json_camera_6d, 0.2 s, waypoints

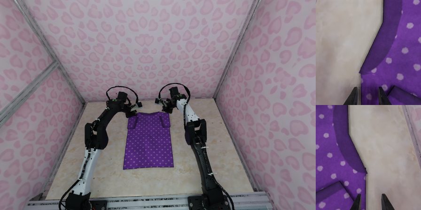R 43 30 1024, -48 29 83, 21 -88 43, 27. L -175 64 1038, 48 30 82, 28 84 -47, 28. Camera 832, -2 -67 -74
{"right": {"position": [0.043, 0.030, 1.024], "rotation": [-0.853, -0.381, -0.356, 0.214, -0.878, 0.427], "gripper": 0.027}, "left": {"position": [-0.175, 0.064, 1.038], "rotation": [0.832, -0.456, -0.316, 0.279, 0.836, -0.472], "gripper": 0.028}}

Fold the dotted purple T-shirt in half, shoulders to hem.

{"right": {"position": [0.041, 0.058, 1.052], "rotation": [-0.861, -0.391, -0.325, 0.221, -0.864, 0.452], "gripper": 0.028}, "left": {"position": [-0.179, 0.067, 1.050], "rotation": [0.840, -0.453, -0.299, 0.293, 0.843, -0.452], "gripper": 0.028}}
